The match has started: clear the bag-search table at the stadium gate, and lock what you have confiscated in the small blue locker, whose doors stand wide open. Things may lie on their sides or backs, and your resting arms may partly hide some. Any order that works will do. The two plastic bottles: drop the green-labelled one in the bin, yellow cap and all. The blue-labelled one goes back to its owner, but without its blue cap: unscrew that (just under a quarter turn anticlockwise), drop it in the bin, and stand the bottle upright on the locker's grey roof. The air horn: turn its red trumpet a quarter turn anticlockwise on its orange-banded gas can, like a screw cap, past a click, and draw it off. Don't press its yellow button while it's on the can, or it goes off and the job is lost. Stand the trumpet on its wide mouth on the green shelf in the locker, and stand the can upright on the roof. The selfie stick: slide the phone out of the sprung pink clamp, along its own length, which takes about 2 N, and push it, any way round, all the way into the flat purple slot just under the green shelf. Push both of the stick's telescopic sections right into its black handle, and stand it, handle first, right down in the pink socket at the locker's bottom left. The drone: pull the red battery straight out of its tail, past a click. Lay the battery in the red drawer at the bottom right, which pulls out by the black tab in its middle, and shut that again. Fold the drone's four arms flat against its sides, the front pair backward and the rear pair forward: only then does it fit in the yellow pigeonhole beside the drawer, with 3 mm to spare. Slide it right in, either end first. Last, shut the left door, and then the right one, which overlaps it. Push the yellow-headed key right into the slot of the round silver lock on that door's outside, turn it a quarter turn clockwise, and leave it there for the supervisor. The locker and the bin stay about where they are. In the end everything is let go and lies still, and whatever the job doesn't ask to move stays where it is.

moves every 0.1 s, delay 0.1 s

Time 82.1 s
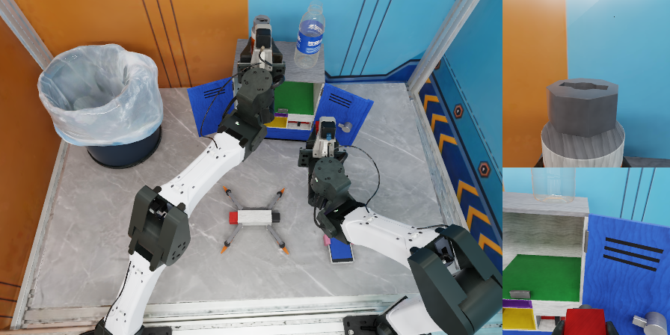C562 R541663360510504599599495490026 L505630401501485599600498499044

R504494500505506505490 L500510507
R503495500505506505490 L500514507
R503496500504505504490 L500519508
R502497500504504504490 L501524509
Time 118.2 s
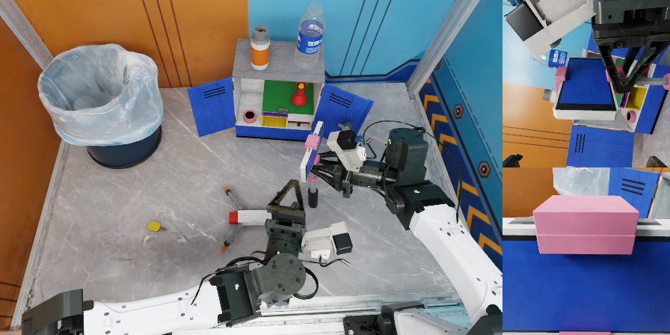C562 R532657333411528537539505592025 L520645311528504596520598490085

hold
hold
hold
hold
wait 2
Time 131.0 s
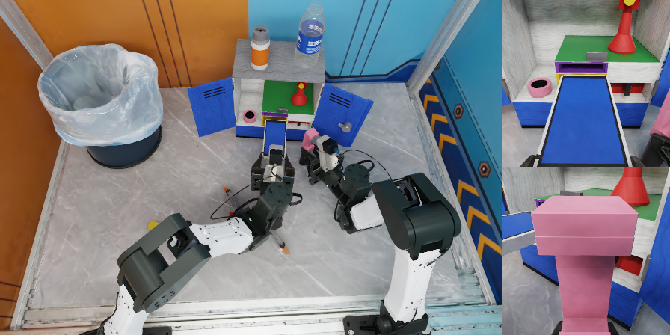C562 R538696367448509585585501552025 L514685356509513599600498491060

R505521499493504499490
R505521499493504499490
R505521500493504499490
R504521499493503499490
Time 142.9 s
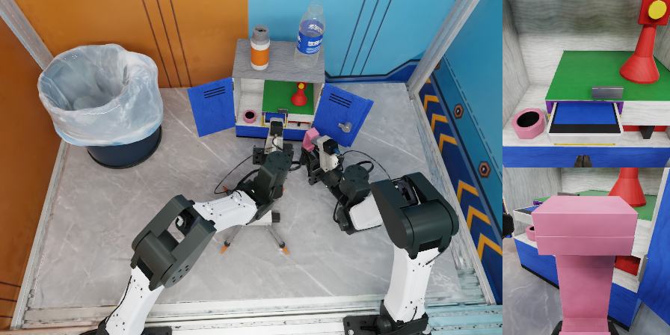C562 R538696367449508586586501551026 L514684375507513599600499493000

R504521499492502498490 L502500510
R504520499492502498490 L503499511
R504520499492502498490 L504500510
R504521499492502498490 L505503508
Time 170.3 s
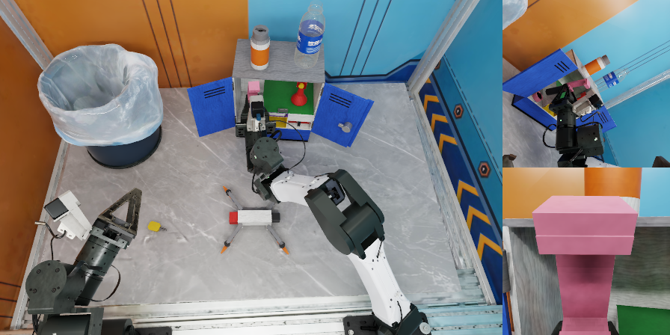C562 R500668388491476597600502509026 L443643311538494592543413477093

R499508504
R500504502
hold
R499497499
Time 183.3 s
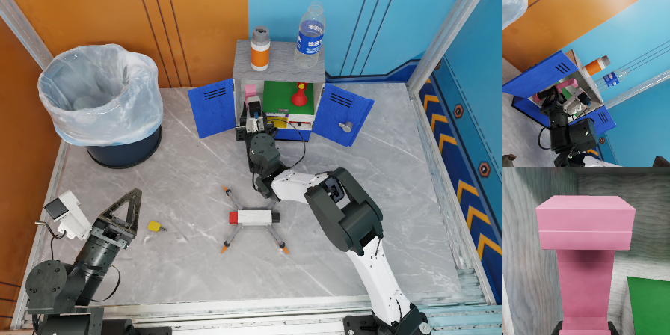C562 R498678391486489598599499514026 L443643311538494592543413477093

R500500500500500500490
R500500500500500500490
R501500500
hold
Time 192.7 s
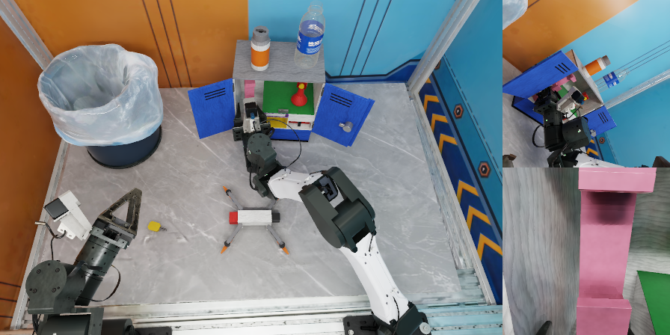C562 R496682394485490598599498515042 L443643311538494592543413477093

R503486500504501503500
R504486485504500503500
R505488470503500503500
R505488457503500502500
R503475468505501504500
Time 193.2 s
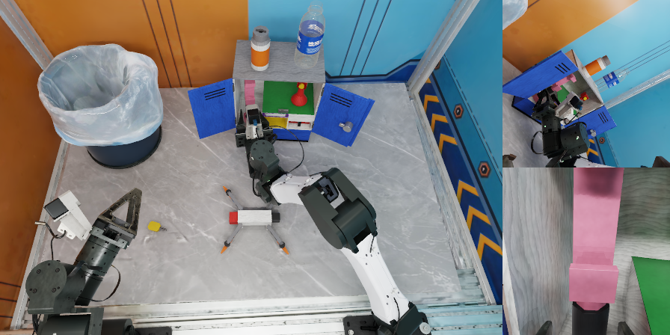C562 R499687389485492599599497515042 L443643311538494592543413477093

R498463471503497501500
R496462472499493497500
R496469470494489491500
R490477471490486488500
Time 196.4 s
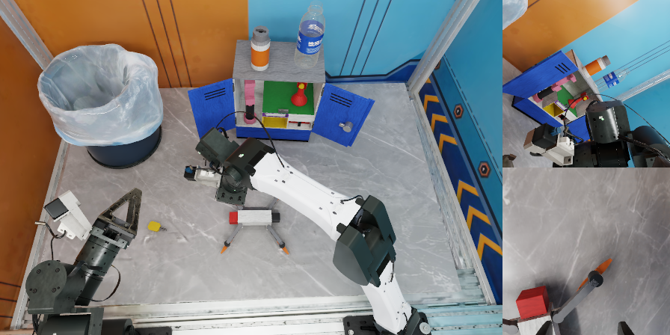C562 R484691332481597517517486598042 L443643311538494592543413477093

R509507471487493489500
R507506472487493489500
R505507472487493489500
R506507470487493489500
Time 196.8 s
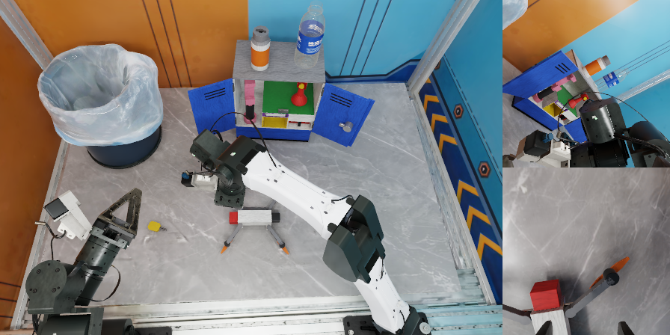C562 R483692329486598511511491599042 L443643311538494592543413477093

R508507471487493490500
R510505474489495491500
R510503478490496493500
R509503480492497494500
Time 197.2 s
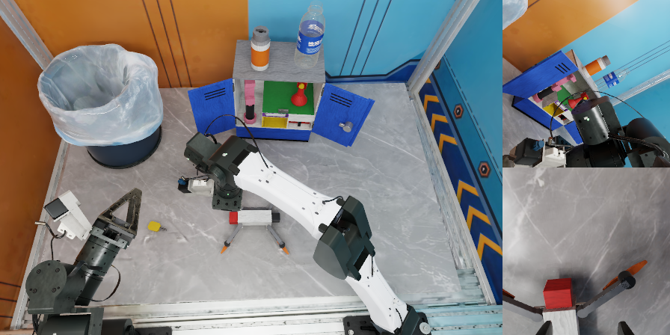C562 R483693326491599506507495600042 L443643311538494592543413477093

R507503481492497495500
R507503482493498495500
R506503484493498495500
R506502488495499496500
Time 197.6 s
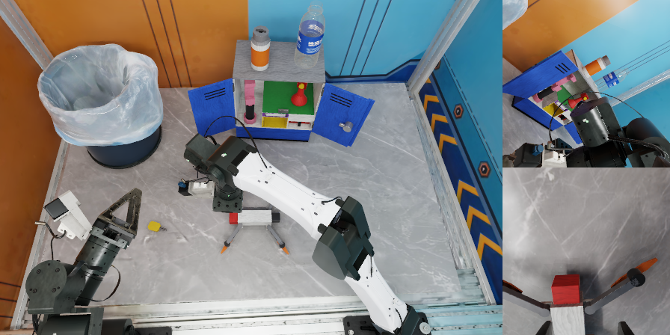C562 R484693324493600503505498600042 L443643311538494592543413477093

R505501493497499497500
R504500496
R503500499
hold
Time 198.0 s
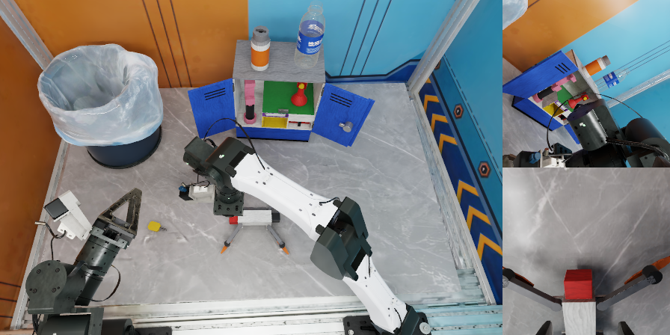C562 R485694322496600499504501600042 L443643311538494592543413477093

hold
hold
R500513499501499501500
R500524497501498501500
R500528496501497501500
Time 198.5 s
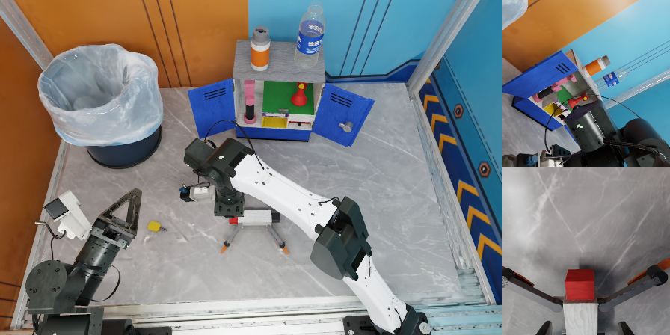C562 R486697321498600497504503600042 L443643311538494592543413477093

R495509501504497504500
R490499506506498507500
R493499505505499506500
R496501504504500504500
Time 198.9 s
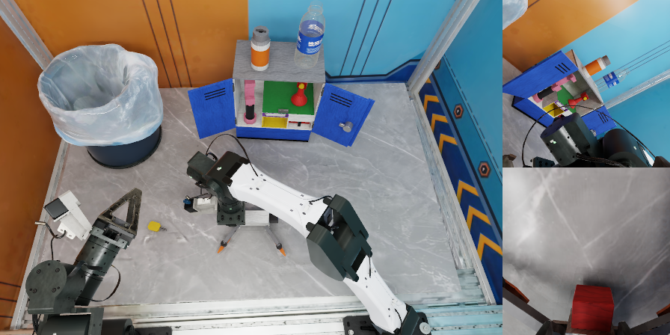C562 R486706320499600496501504600042 L443643311538494592543413477093

R498501503504500503500
R500501503503500502500
R501504502503500501500
R501506502
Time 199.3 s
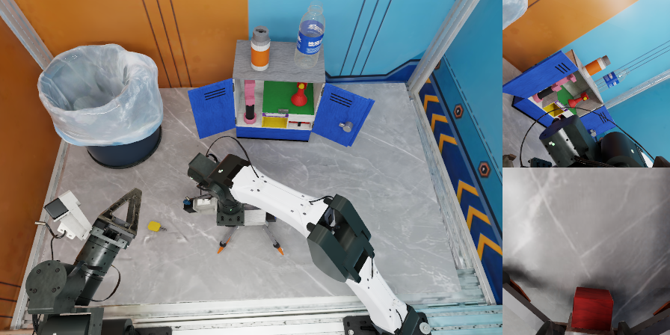C562 R485707320496600497501503600042 L443643311538494592543413477093

R502509501
R502511501
R504510501
R505508500
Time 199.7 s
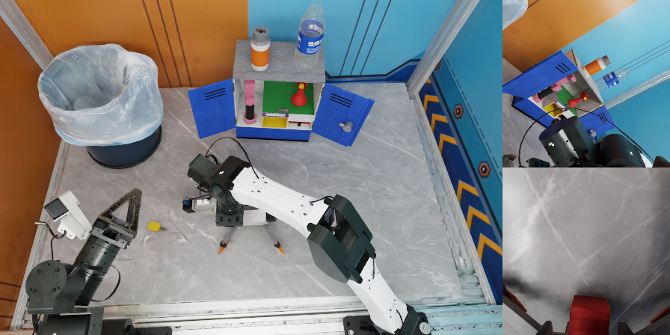C562 R484708320494600498501502600042 L443643311538494592543413477093

R503504502
R502503502
R502502502
R502503502
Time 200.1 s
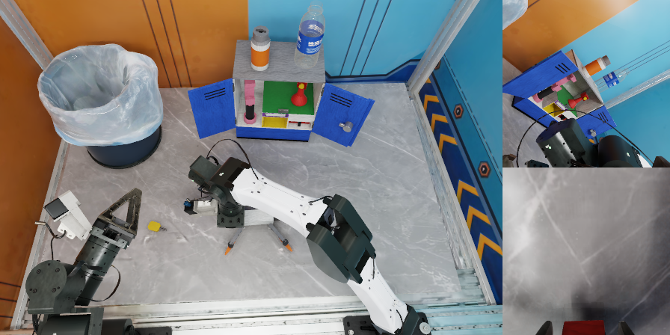C562 R485709320495600498501502600042 L443643311538494592543413477093

R502502502
R501502501
hold
hold
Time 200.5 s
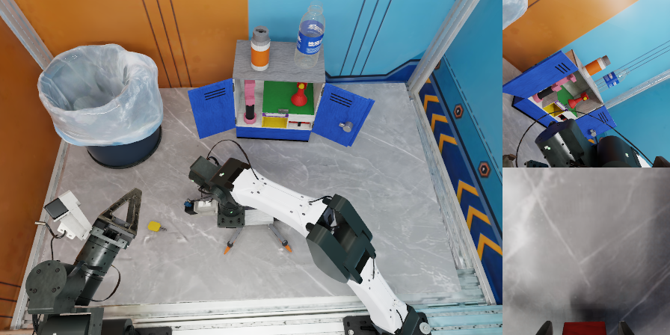C562 R485710320496600499501501600042 L443643311538494592543413477093

R500500500500500500460
R500499500500500500460
R500499500500500501473
R500499500500500501473
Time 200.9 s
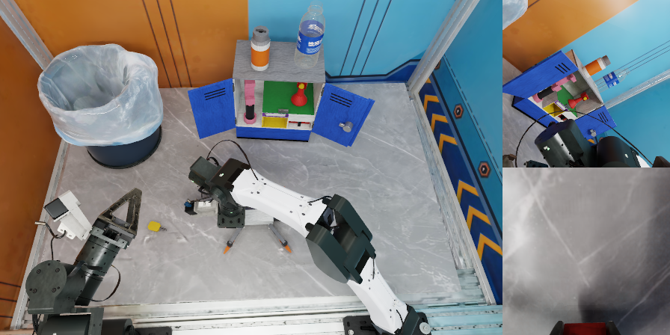C562 R485710320496600499501501600027 L443643311538494592543413477093

R500499500500500500473
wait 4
R501485501498502502490
R502470503497504504490
R501463504497505505490
R500457506493509509490
R502456507490513512490
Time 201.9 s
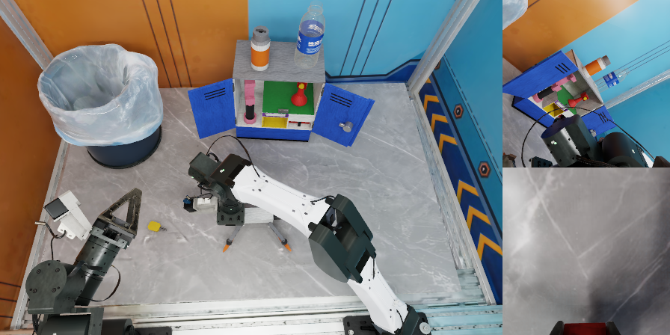C562 R485706321494600498502503600027 L443643311538494592543413477093

R503456507486517515490
R503456506485518517490
R502455505484518518490
R499453504484518519490
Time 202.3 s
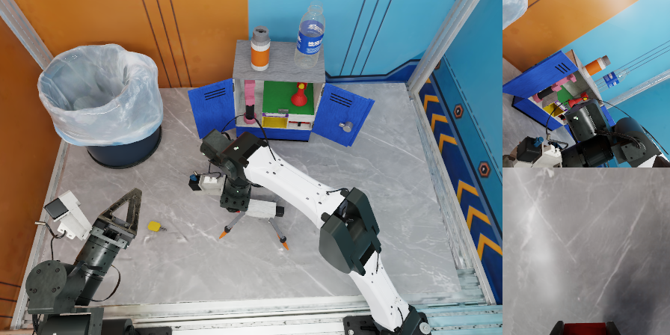C562 R487698325482598488516515598027 L443643311538494592543413477093

R497449504484518520490
R496449504484518521490
R496450504484518521490
R496450504483518521490
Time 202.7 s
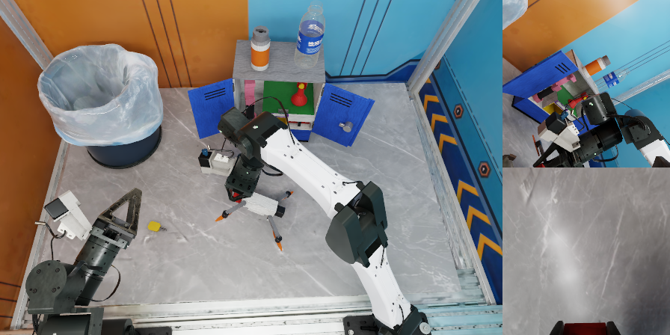C562 R488689329466592479530531590027 L443643311538494592543413477093

R496446505484518521490
R495444506484518522490
R495445506484518522490
R495445506484518523490
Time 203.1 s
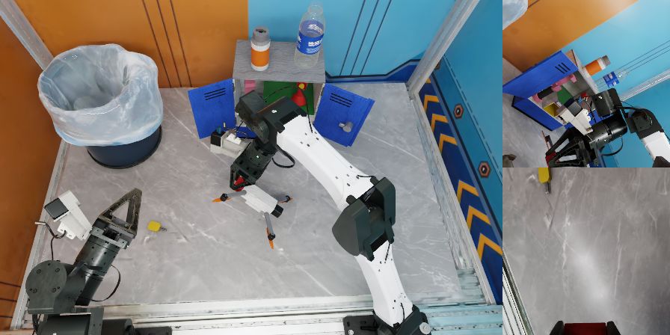C562 R489681333449582474540549578027 L443643311538494592543413477093

R495441506485518524490
R495437507486518525490
R495438506488516524490 L510500489499503496500
R495442506489514522490 L520500478497506492500
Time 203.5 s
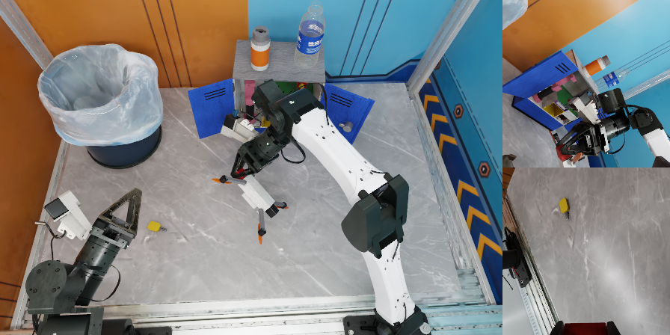C562 R490673337434570474546565560027 L443643311538494592543413476093

R495447506490513521490 L527501470495509489500
R495449506491512520490 L527507471492508487500
R496448506491512520490 L524512476489505486500
R496446507493511521490 L521513479488503487500
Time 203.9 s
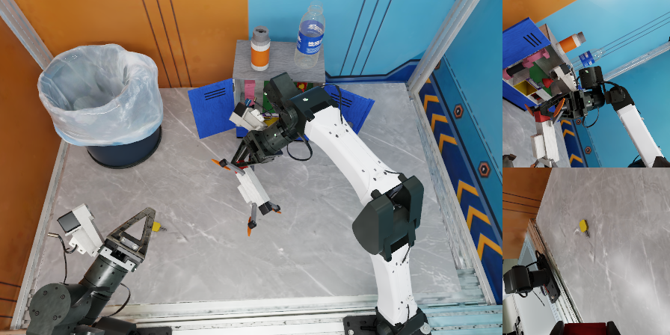C562 R490667339423560477546577545027 L454640300552488585529410469093

R497444507493511521490 L522514488488501487500
R498443508494511521490 L523513496488498488500
R498443508495510521490 L524511501489497488500
R498443509495510521490 L527505506491497487500
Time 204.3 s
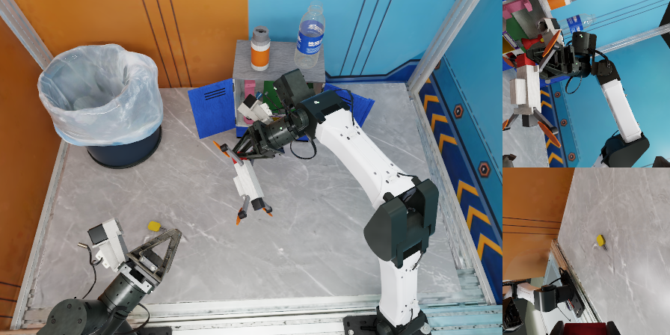C562 R491662342415550483543585530027 L467642291563489577514404475093

R498442509495510521490 L529500509493498484500
R499442509496509521490 L531495508494500483500
R500441508497509521490 L535492506495503481500
R500440508498509521490 L535487504496506480500
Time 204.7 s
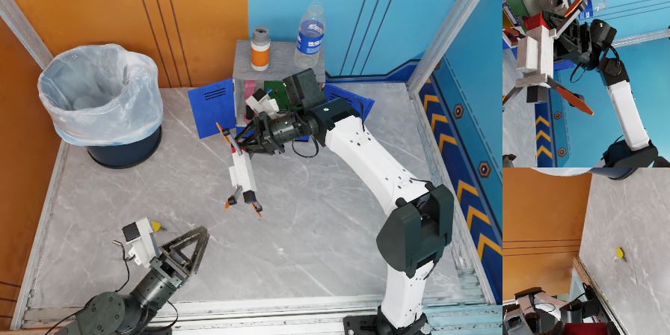C562 R491656345408539491538592515027 L479646293564491577506402484093

R501441507499508519490 L532486504497506481500
R501443506502505517490 L524486502498506483500
R501449503505502514490 L518484503499506484500
R501456499507500511490 L515483504500506486500
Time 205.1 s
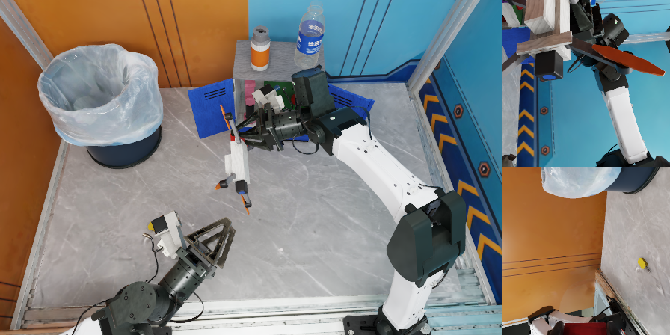C562 R490651348404529499529596502027 L489647297565488575495401489093

R502461496507498509490 L513484504500506488500
R502464495508498508490 L512485505500505490500
R502464495508497508490 L510483503500505490500
R503465494509497508490 L510482503501504491500
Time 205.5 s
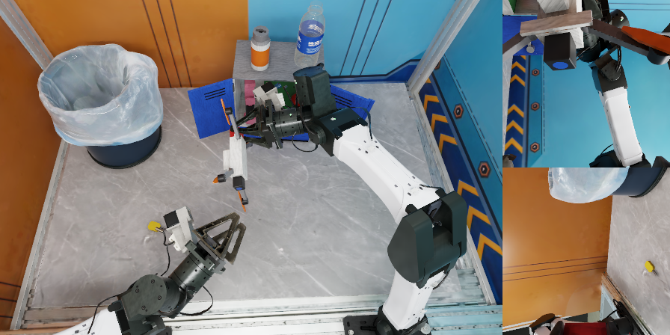C562 R490649349404527500527596501027 L493648299567486573489401491093

R503467495509497507490 L509481503501504491500
R502476497507498505490 L509482503501504492500
R500488499504499503490 L509483503501504492500
R499499502 L507484501501503493500
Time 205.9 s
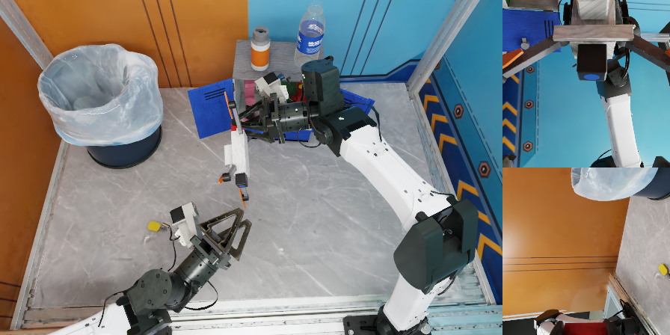C562 R491640347402520499520598508027 L496647301568484572485402492093

R499503503 L505485500501503494500
R499504503 L502485499502502495500
R499505502 L502485499502502495500
R500505502 L502486499502502496500
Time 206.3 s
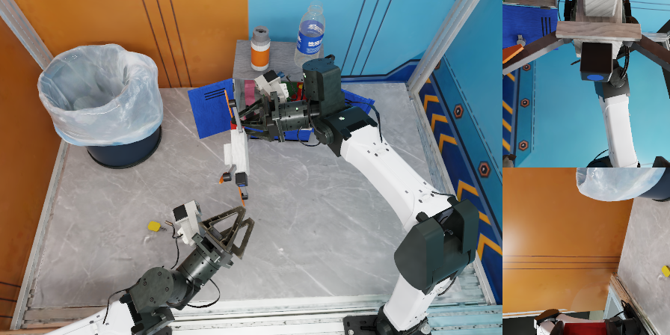C562 R491639347402519499519598510027 L497646301568482571482402492093

R500505502 L502487499501502496500
R499505502 L502490500501501497500
R500505502 L502494500
R500504502 L501499500
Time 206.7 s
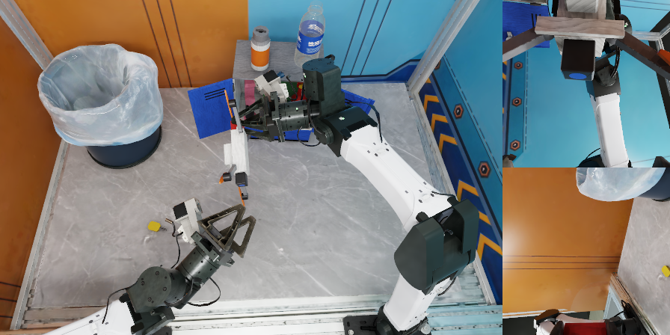C562 R491639347402519499519598510027 L497643301568479570479403491093

R500504502
R500504502
R500504502
R499504502
R500504502
R500504502
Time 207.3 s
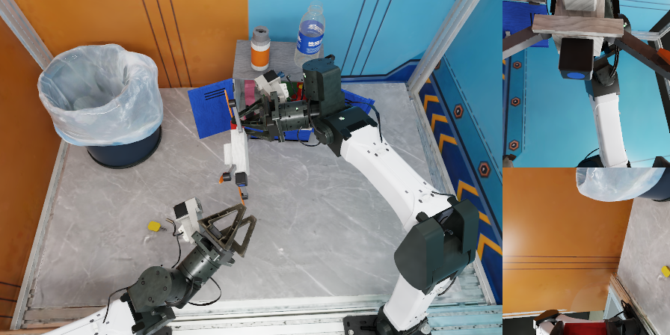C562 R491639347402519499519598510027 L497643301568479570479403491093

R499504501
R499504501
R500503501
hold
hold
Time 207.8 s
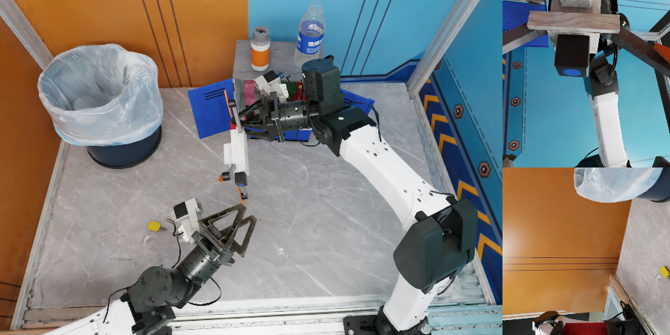C562 R491640348402520500520598509027 L497643301568479570479403491093

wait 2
L500501508
L500502516502501500500
L500502521
L502500518503502500500
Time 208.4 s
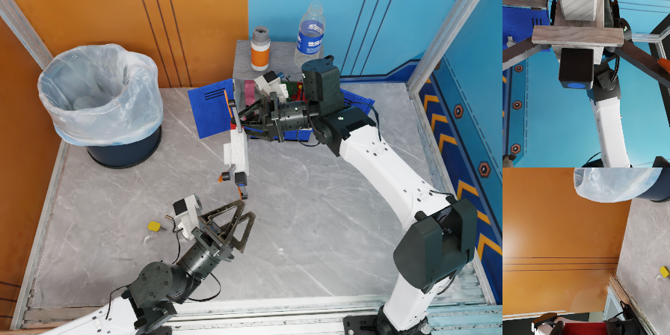C562 R491640348402520500520598509027 L496644305567480571480402491093

L503495511503504498500
L503492504503504498500
L502493504503503498500
L502494504502503498500
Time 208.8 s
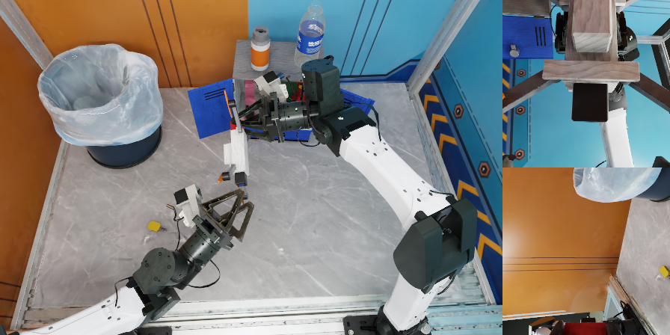C562 R491640348402520500520598509027 L496645309568479570481402490093

L501496508502502498500
L501497508
L501497508
L501496505
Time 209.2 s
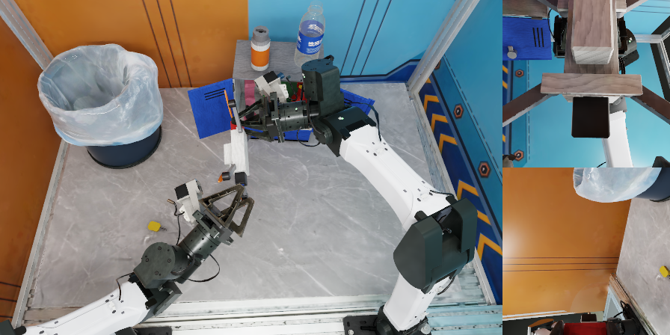C562 R491640348402520500520598509027 L496645312569478569480403489093

L501495503
L501496501
L501496501
L501497501
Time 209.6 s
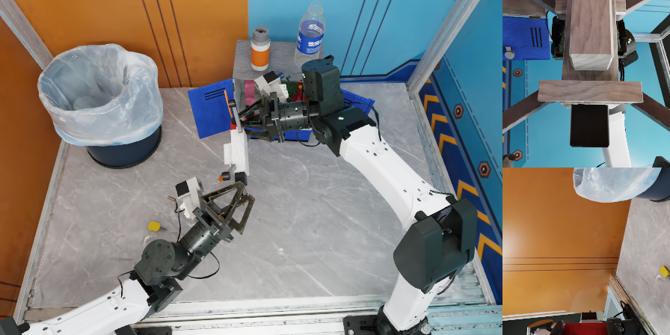C562 R491640348402520500520598509027 L496645312569477568479403489093

L501497501
L500498501
hold
hold
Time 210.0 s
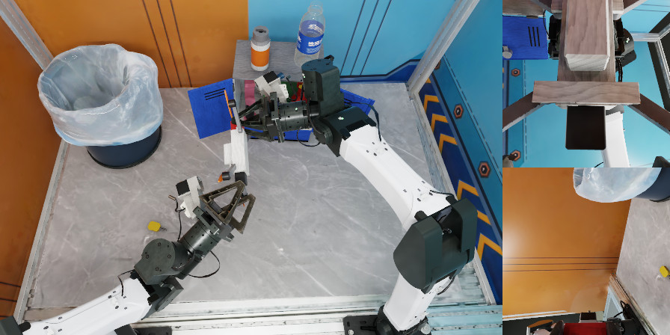C562 R491640348402520500520598508027 L497644313569477568479403488093

hold
L500499506
L500499513501500501500
L499498519
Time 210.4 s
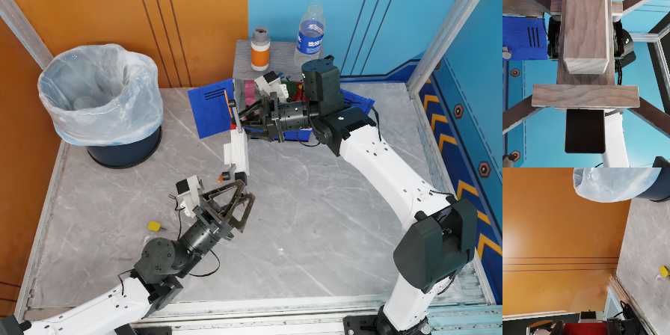C562 R491640348402520500520598508027 L496644314569476568479403488093

L500497519
L500497518
R497499497 L498496520
R496499495 L496496516
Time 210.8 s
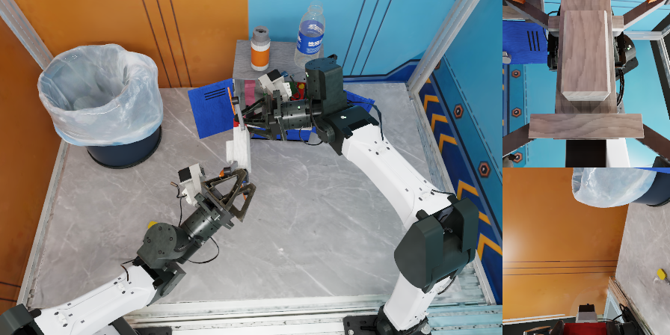C562 R493641349402520502521598508027 L497644319572477566480403488093

R495499494 L495496516
R495499494 L495497516500497499500
R496499494 L494496519500496499500
R496499495 L494497516499495499500
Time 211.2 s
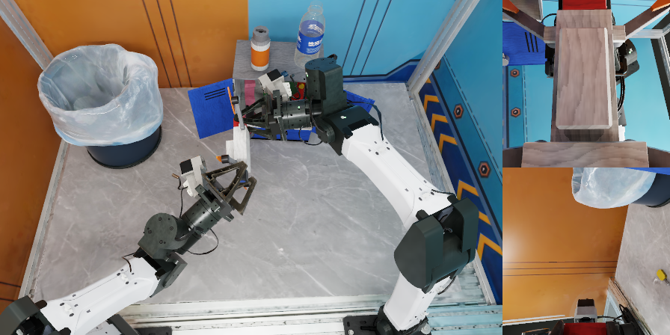C562 R492641349402520502521598508027 L498643322573477564480403488093

R498499496 L493498515499495499500
R499499497 L493499515499495499500
R500499497 L492499518499495499500
R500499497 L491498520499494499500
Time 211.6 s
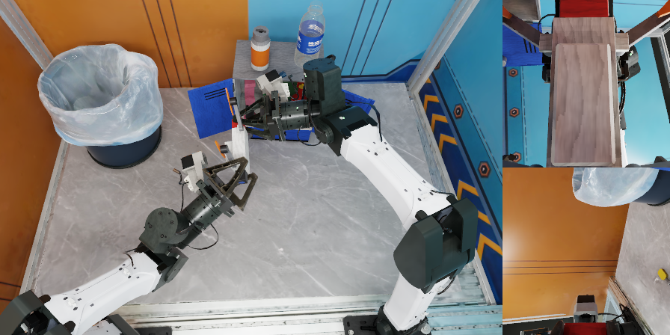C562 R492641349402520502520598509027 L498642324574476563479403488093

R500499497 L491499519499494499500
R500499498 L491500516499493499500
R500499498 L491500513499493499500
R500499498 L491500512498493500500
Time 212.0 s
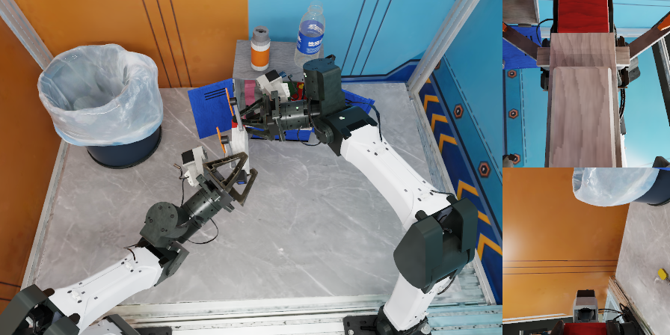C562 R492641349402520501520598509027 L498642326574476562479403488093

R500500498 L491500512498493500500
R500500498 L491500512498493500500
L491501512498493500500
L492501510498494500500
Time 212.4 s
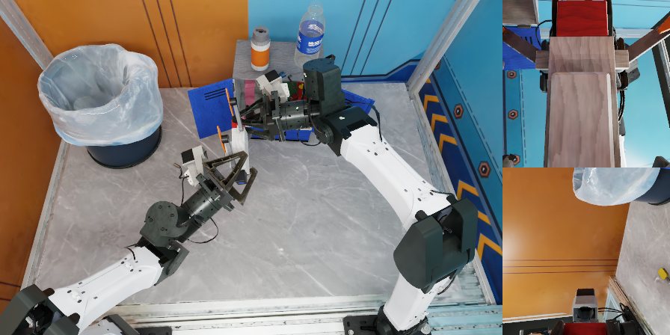C562 R491640348402520501520598509027 L498641327574476563479403488093

L493502509499494500500
L495503506499496500500
R502500502 L498503502
R502500504 L501503499
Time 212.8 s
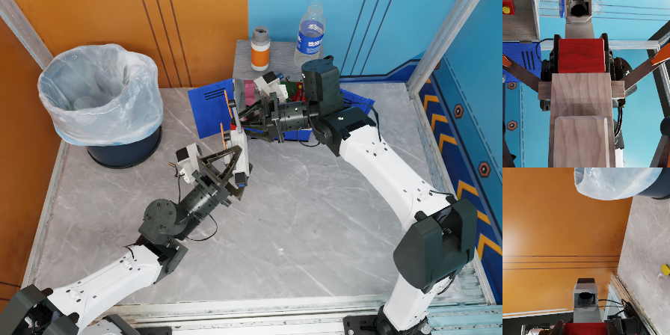C562 R491640347402519498519598508027 L495641330569476568479403487093

R502501506501503499490 L504503496
R502501506501503499490 L505503495500503501500
R502501506501503499490 L505503495500503501500
R502500506501503499490 L505503495500503501500
R502500506501503499490 L505503495500503501500
R502500505501503499490 L504503495500503501500
R501500505 L504503495500503501500
R501500504 L504502496
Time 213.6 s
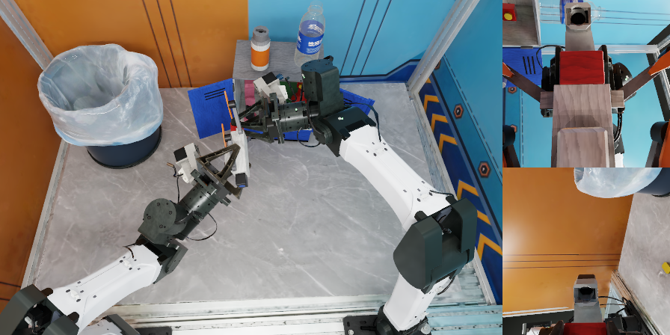C562 R491640347402520498519598507027 L494641331568476569479403487093

R500500504 L503502496
R500499503 L502502497
R500499502 L501502498
R500498502 L501502498
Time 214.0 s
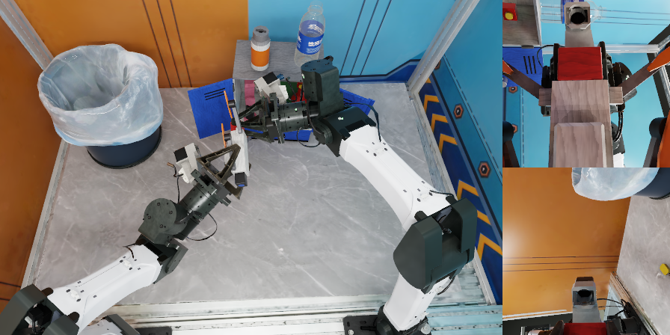C562 R491641347402520499520598507027 L495641330568476569479403487093

R500498501 L501501498
R500498500 L501501499
R500498500 L500501500
R500498500 L499501500500500500460
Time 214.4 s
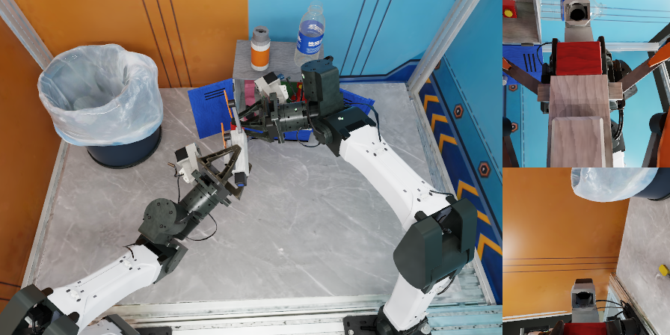C562 R491641347402521500521598507027 L495641330569476568479403487093

R500498500 L499501500500500500460
R500498500 L499501500500500500475
R500498500 L500500499500500500493
L500500499500500500493
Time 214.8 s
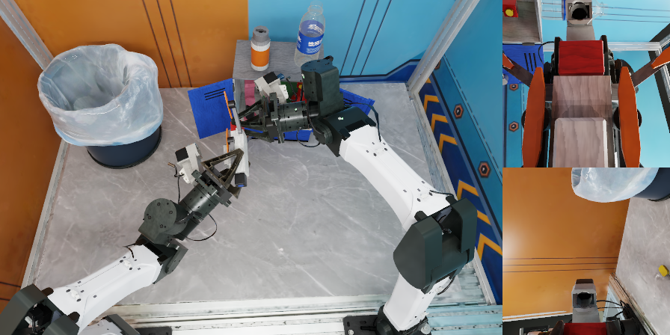C562 R491641348402521500521598508027 L495642330569476568479403488058

L500500499500500500493
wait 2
L499500500500500500523
L499500500500500500523
L500499500500500500516
